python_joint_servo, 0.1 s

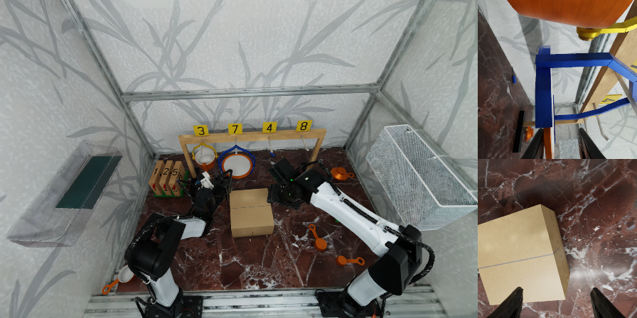R joints 37 96 90 -63 5 50, 315 -90 185, 32 13 -94, -20 -96 -21, 63. L joints -22 104 41 65 4 -89, 445 100 189, 88 -47 3, -4 0 100, 33. Camera -54 50 869, 65 1 -76, -2 -100 -3
right.servo_j([0.638, 1.676, 1.569, -1.107, 0.086, 0.866])
right.gripper.move(0.063)
left.servo_j([-0.392, 1.809, 0.712, 1.133, 0.074, -1.551])
left.gripper.move(0.033)

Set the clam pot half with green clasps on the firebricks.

right.gripper.move(0.064)
left.servo_j([-0.392, 1.807, 0.712, 1.085, 0.074, -1.551])
left.gripper.move(0.034)
